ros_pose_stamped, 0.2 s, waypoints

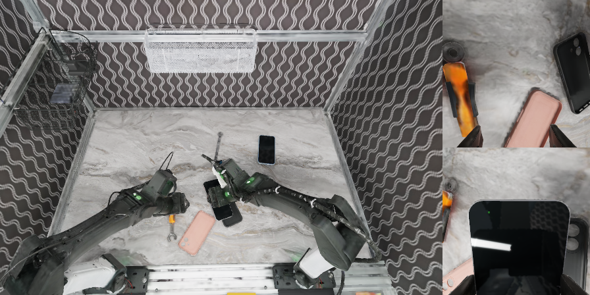R 255 -26 82, 23 43 -87, 39 -86 -31, 71. L 222 110 87, 29 -37 -88, -1 -92 39, 58. Camera -101 -9 935, 55 -3 -83, -2 -100 2
right_pose: {position: {x: 0.2551, y: -0.0259, z: 0.0817}, orientation: {x: -0.952, y: -0.175, z: -0.158, w: 0.194}}
right_gripper: {position: 0.0710}
left_pose: {position: {x: 0.2219, y: 0.1096, z: 0.0873}, orientation: {x: 0.969, y: 0.023, z: 0.147, w: 0.195}}
left_gripper: {position: 0.0582}

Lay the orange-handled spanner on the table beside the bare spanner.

right_pose: {position: {x: 0.2528, y: -0.0297, z: 0.0710}, orientation: {x: -0.962, y: -0.186, z: -0.159, w: 0.122}}
right_gripper: {position: 0.0582}
left_pose: {position: {x: 0.2114, y: 0.1348, z: 0.0684}, orientation: {x: 0.984, y: 0.051, z: 0.154, w: 0.068}}
left_gripper: {position: 0.0546}
